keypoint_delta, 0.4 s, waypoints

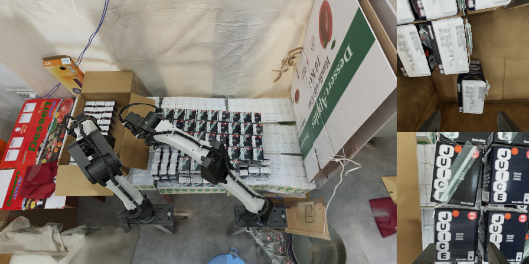R -150 854 418, 7 94 35, 100 -7 -1, 54. L -405 946 387, 1 100 -1, 12 1 99, 59. Camera 1041, 0 88 47, 100 0 0

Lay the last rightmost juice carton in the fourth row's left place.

R500500500505500500496500500 L498523502500501504499501495
